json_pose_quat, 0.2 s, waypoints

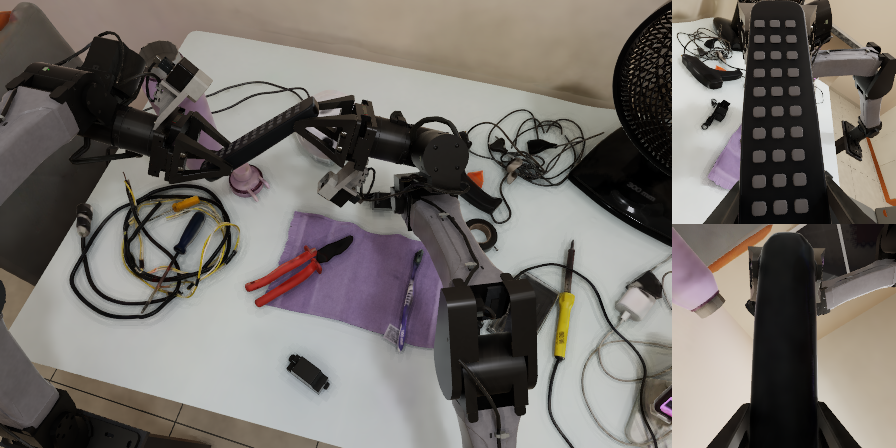R 461 67 297, -17 96 23, -85 -26 46, 45. L 401 167 251, 12 -95 -30, -84 -26 48, 53. Camera 83 -87 772, 45 13 -89, 28 -96 0
{"right": {"position": [0.461, 0.067, 0.297], "rotation": [0.342, -0.365, 0.503, 0.705], "gripper": 0.045}, "left": {"position": [0.401, 0.167, 0.251], "rotation": [0.493, 0.723, -0.358, 0.326], "gripper": 0.053}}

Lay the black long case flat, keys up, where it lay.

{"right": {"gripper": 0.006}, "left": {"gripper": 0.013}}
